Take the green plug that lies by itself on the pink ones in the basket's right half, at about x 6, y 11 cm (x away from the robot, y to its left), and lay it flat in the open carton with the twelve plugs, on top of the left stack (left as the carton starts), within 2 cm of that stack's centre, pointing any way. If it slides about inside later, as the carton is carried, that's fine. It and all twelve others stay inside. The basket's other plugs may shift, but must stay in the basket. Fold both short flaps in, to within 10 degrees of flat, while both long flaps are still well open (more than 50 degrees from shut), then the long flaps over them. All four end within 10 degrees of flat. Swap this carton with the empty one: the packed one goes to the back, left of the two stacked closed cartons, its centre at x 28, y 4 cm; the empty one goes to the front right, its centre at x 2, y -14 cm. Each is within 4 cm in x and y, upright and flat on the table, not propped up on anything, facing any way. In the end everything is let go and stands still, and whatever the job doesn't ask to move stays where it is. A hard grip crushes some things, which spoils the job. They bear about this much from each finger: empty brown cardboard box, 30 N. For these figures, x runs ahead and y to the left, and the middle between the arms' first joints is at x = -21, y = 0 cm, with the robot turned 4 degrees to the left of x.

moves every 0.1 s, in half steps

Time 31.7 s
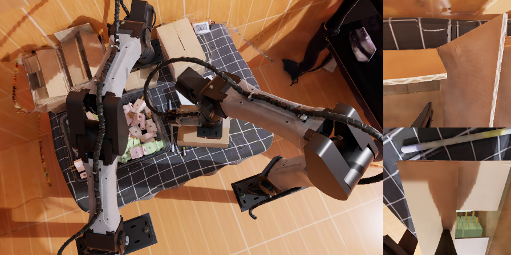C572 R511688314493600500507501600000 L469691370502596529596491525035

R496502501 L497504497
R496502501 L499502497
R496502501 L499504497
R496502501 L497502497
R496502501 L499502497
R496502501 L499502497
R496502501 L499502497
R496502501 L498502499
R496502501 L498502499500500500471
R496502501 L499502497499500502471
R496502501 L492506497497500503487
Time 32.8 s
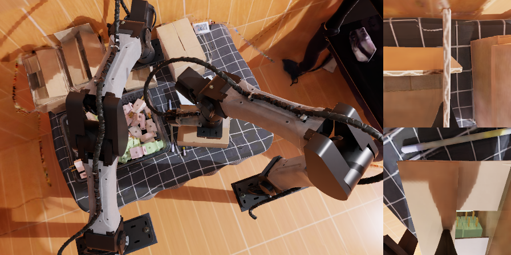C572 R511688314493600500507501600000 L469691370502596529597491524003

R496502501 L496508501
R496502501 L496508501
R496502501 L496508501
R497482501498498506500 L497508501
R497462503499498510500 L497508501
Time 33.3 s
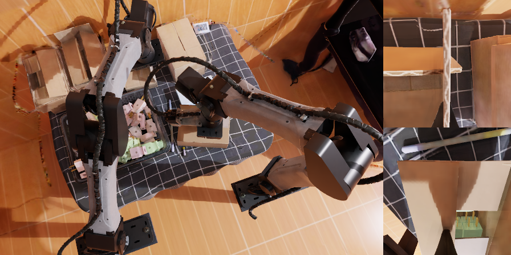C572 R511688314493600500507501600000 L469691370502596529597491524003

R499442508500498513527 L496488501
R501424515501500515527 L497468501
R503414522502498520519 L497448501
R510414520502496520500 L496428501
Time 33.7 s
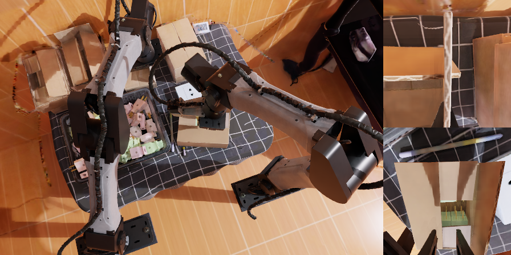C572 R511681319487599501509500600026 L469690369500597524597494524003

R517426523498494518500 L499404504505498498500
R519434524498494518500 L505384510512498496500
R511448512497492514500 L510394519517500495500
R507454511497492514500 L513398511517500493500
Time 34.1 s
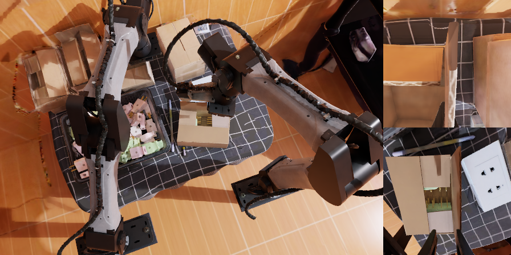C572 R515676325481598502510500600026 L467682368499598522597496525003

R507458511497492514500 L516408503515500495500
R507460515497494514500 L518408504515500493500
R503466510498494512500 L519412513518500491500
R493472495497492509500 L521418512520500492500
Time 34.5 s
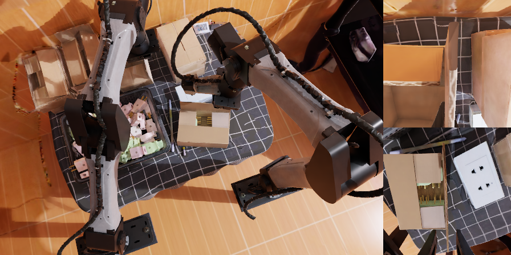C572 R518673329477597502509500600026 L467677366498598520597497525003

R491474488497494508500 L523430506517500493500
R491474488497496508500 L525432502517500493500
R491474490498498506500 L524426504520500492500
R491474490498498506500 L522422504522500493500
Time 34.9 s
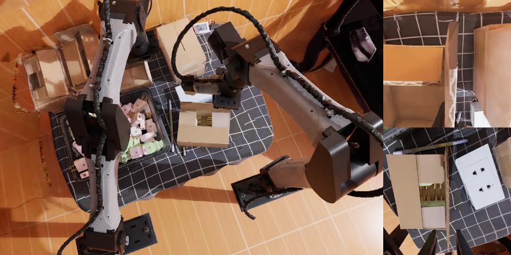C572 R517673328476597501507500600026 L467678364498599517597498525003

R493476491 L524412504524500492500
R496484492 L524400504527500490500
R500492494 L525394509529500491500
R499494496 L524396511529500491500
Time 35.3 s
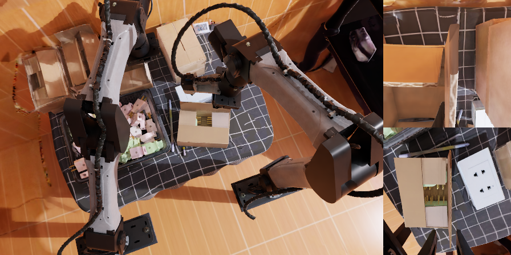C572 R517671327475597500507502600026 L467678363497599517597498525003

R500494500 L524402511527500490500
R499494502 L525408513527500490500
L525408513527500490500
L525408513527500490500
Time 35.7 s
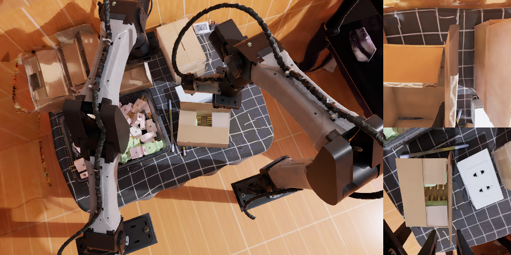C572 R517670327475597500507501600026 L467676363498598518597498525003

L523412512524500492500
L518428510520500492500
L511452512515498493500
L504476508508498494500
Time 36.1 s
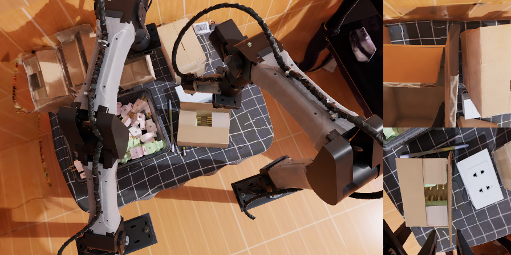C572 R517670327475597500507501600026 L470666363500597526597493525003

L502492507
L502500507
L500502506
L500502506
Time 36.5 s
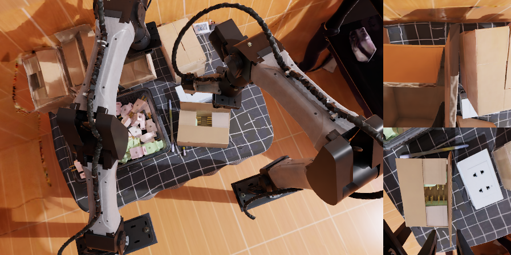C572 R517670327475597500507501600026 L470666364501596527596492525003

L499502504
L499502504
L499504502
L499504502
L500506500
L500506500
L500506500
L500506500
R499514510 L506500477499506504500
R498526518 L514496454498512506500
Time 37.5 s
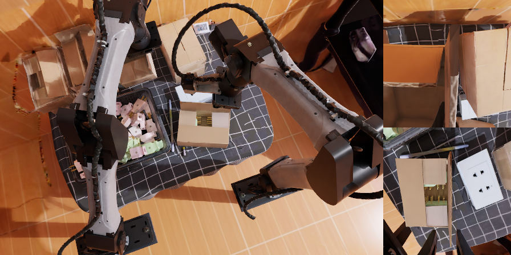C572 R516670328474597501507501600026 L470667363501596527597492525003

R494542517 L516488431495516507500
R492558510 L521468427501520509500
R491570501494498498500 L521458433506520508500
R491574497495500496500 L516466431505520510500
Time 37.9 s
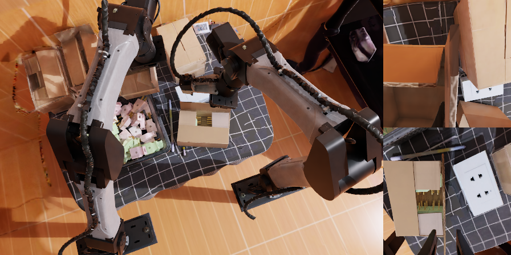C572 R515676330474596502506500600026 L474664351502597525599494516003

R489574496 L514476431502520511500
R489572496 L511484427500518513500
R490570499 L507484426498520512500
R492568499 L503484425497520514500
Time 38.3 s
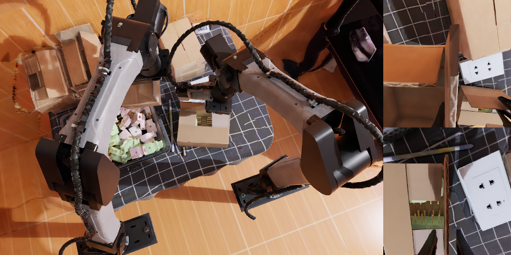C572 R512684329473596501506500600026 L478661340501597524600497507003

R494564498 L489488424500524513500
R497560497 L475494421498526512500
R501546496 L458500426499530510500
R503534497 L450502436502532507500
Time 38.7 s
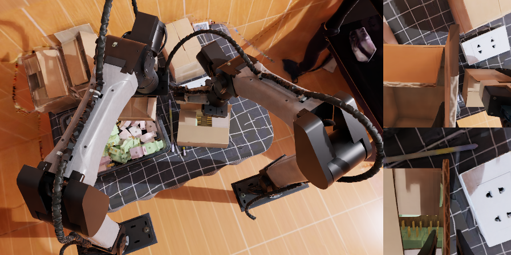C572 R510689329473596502506500600026 L475659328501597523600501494003

R508526496495502496500 L444506442502534505500
R511526493494502494500 L441510445501534503500
R512526489494502494500 L447510447500536500500
R512524489494502494500 L449512446500538500500
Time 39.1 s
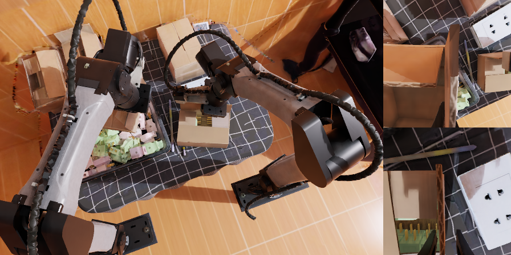C572 R510690330473596502506500600026 L465660320502597524598502481003

R512520489496500494500 L452512443500538500500
R508514494 L453514441500540500500
R505506498 L453512441500540500500
R504502499 L455514442498540499500
